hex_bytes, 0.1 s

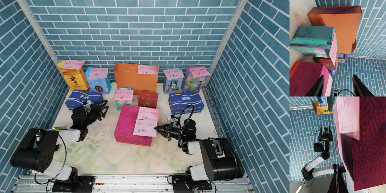R 75 731 371, -95 12 31, 8 99 -12, 1. L -230 701 515, 55 13 82, 4 -99 13, 50. Camera 874, 1 77 64, 100 -1 0

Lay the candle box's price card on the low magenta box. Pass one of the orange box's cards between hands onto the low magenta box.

80780380380F8027E0FFF8047FE7FC7FA807804755
